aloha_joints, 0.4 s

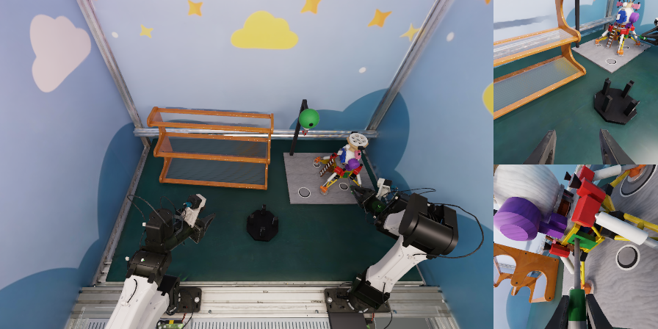R joints -33 106 33 46 -56 41, 387 -388 95, 88 42 -25, 0 -50 -86, 15. L joints -10 28 22 -16 27 10, 222 187 199, 73 -59 -34, -63 -78 0, 44. Camera -138 74 882, 64 -2 -77, 0 -100 2
[-0.180, 0.483, 0.379, -0.287, 0.465, 0.182, 0.48, -0.572, 1.845, 0.584, 0.810, -0.971, 0.712, 0.17]

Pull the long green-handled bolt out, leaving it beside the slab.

[-0.180, 0.483, 0.379, -0.287, 0.465, 0.182, 0.48, -0.619, 1.777, 0.493, 0.793, -1.014, 0.668, 0.00]
